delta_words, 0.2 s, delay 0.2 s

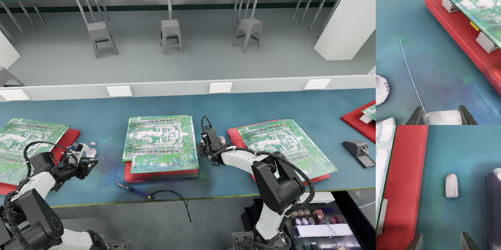R 83 774 487, -20 77 61, 98 11 17, 36. L -438 718 381, 39 56 73, 90 -7 -43, 34. Camera 830, 0 77 64, 100 0 0

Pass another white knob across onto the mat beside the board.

R right 6 up 4 away 13 tipaway 5 cw 1 tipright 1 close 1 L left 72 down 55 near 22 tipaway 1 ccw 13 tipleft 4 close 34
